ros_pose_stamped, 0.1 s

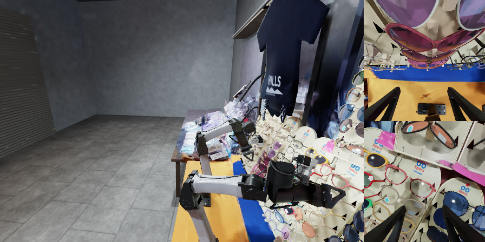R 376 -262 478, 98 20 1, 18 -89 42, 73. L 274 278 303, 47 1 -88, -1 -100 -1, 92. Camera -38 -795 860, -12 95 -30, 99 12 0
right_pose: {position: {x: 0.3760, y: -0.2623, z: 0.4779}, orientation: {x: 0.668, y: 0.222, z: 0.706, w: 0.082}}
right_gripper: {position: 0.0729}
left_pose: {position: {x: 0.2737, y: 0.2784, z: 0.3030}, orientation: {x: -0.970, y: 0.004, z: -0.241, w: 0.004}}
left_gripper: {position: 0.0920}

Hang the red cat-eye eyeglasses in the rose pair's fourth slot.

right_pose: {position: {x: 0.3795, y: -0.2558, z: 0.4975}, orientation: {x: 0.652, y: 0.235, z: 0.715, w: 0.094}}
right_gripper: {position: 0.0724}
